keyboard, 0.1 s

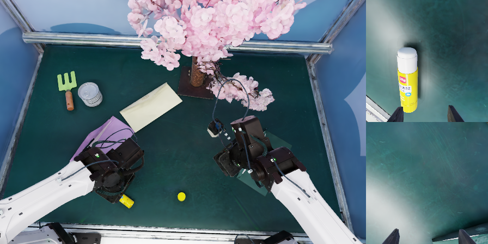R 138 700 220, -25 89 37, 77 -5 64, 61. L -175 779 131, 1 100 -3, 51 2 86, 45. Camera 843, 2 91 41, 100 -2 0

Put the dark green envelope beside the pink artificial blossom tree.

R> d6 f1 w1 i1 q2 l2 z6 L> a5 r9 w9 q3
